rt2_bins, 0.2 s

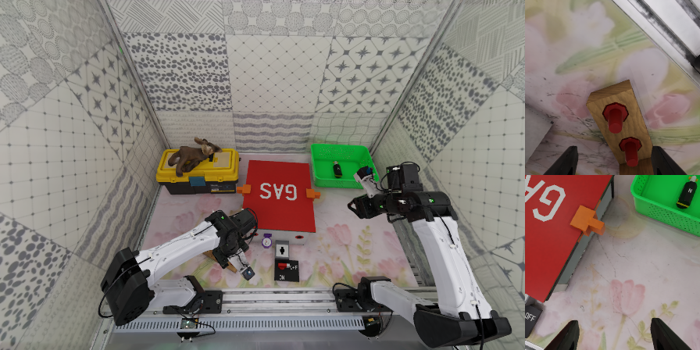R 242 -260 278, 51 23 -83, 37 -93 -3, 59. L 126 169 100, 0 -2 -100, -63 78 -2, 60. Camera -132 80 886, 63 -2 -77, -1 -100 2

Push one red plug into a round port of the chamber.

0 128 128 128 129 128 128 87 128 128 128 128 128 128 85
